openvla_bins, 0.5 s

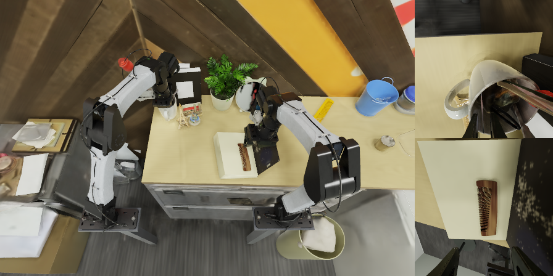R 169 26 854, -24 51 82, 97 5 25, 58. L -172 -140 952, -3 31 95, 5 -95 32, 15. Camera 875, -1 -49 -87

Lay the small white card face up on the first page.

123 129 128 127 128 129 161 128 128 131 128 128 128 38
